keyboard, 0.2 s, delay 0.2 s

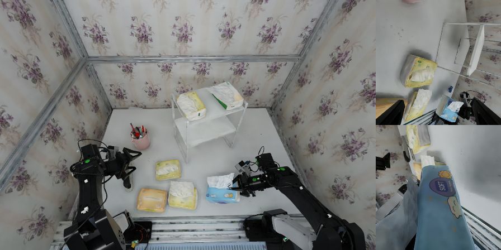R 194 750 265, -84 53 -3, 53 83 -14, 33. L -228 703 371, 63 55 55, 41 -83 38, 86. Camera 874, 1 77 64, 100 -1 0

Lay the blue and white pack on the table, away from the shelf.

R> a1 f23 i1 l1 x13
